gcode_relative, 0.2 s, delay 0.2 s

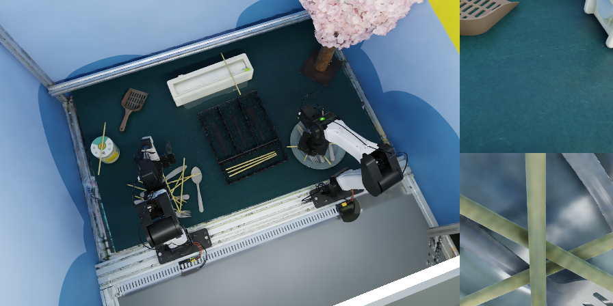R 171 -251 44, -6 8 -99, -69 -72 -2, 4. L 380 291 72, 90 -20 -39, -17 -98 9, 93. Camera -124 168 1364, 28 -10 -95, -33 -94 0

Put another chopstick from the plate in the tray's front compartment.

T1 G91 G1 X-1.9 Y-0.5 Z34.6 A-0.1 B0.4 C0.0 S0.0
